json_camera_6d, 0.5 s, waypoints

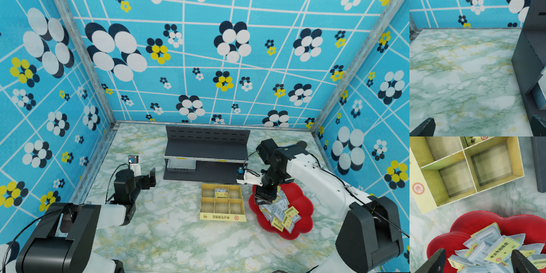R 205 221 733, -18 68 71, 34 -63 70, 64. L -265 142 825, 0 -41 91, 100 2 1, 93. Camera 797, 3 -67 -74
{"right": {"position": [0.205, 0.221, 0.733], "rotation": [-0.924, -0.364, 0.118, 0.338, -0.632, 0.697], "gripper": 0.064}, "left": {"position": [-0.265, 0.142, 0.825], "rotation": [0.021, -0.912, -0.410, 1.000, 0.019, 0.009], "gripper": 0.093}}

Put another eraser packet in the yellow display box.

{"right": {"position": [0.322, 0.263, 0.708], "rotation": [-0.687, -0.702, 0.189, 0.558, -0.343, 0.756], "gripper": 0.065}, "left": {"position": [-0.265, 0.142, 0.825], "rotation": [0.021, -0.912, -0.410, 1.000, 0.019, 0.008], "gripper": 0.093}}
